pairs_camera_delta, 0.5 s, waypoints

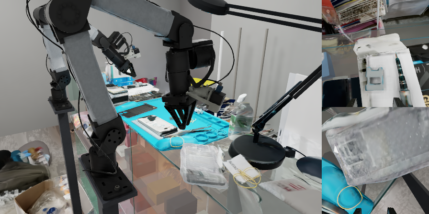R 63 44 658, 12 95 28, -47 30 -83, 27. L -148 -172 1280, 62 59 51, 42 30 -86, 39. Camera 371, 0 -94 -34

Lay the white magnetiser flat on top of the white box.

R: position x=+0 y=+0 z=+0 rotation rx=-0.1 ry=+0.3 rz=+0.0 grip=+1 | L: position x=-11 y=-27 z=-13 rotation rx=+1.3 ry=+0.7 rz=-1.7 grip=+1
